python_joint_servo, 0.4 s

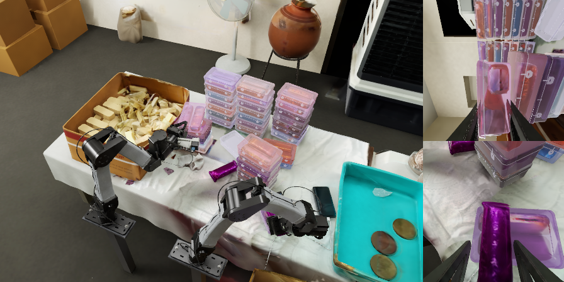R joints -61 114 76 -65 -39 -108, 245 -425 63, 47 45 -76, 68 -73 -1, 70. L joints -23 97 36 62 -17 90, 439 63 204, 99 -11 1, 1 -1 -100, 41. Camera -462 -466 1200, 63 28 -72, 41 -91 0
right.servo_j([-1.067, 1.993, 1.334, -1.126, -0.686, -1.887])
right.gripper.move(0.070)
left.servo_j([-0.407, 1.692, 0.625, 1.083, -0.298, 1.567])
left.gripper.move(0.041)

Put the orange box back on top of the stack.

left.servo_j([-0.399, 1.714, 0.602, 1.101, -0.274, 1.575])
left.gripper.move(0.088)
